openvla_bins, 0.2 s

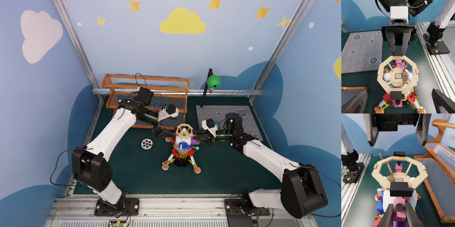R 118 107 761, -97 5 24, 11 -78 62, 16. L 15 59 716, 86 38 35, -8 78 -62, 92. Camera 882, 2 -64 -77

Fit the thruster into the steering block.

127 127 128 127 131 129 0 128 128 128 128 128 128 255
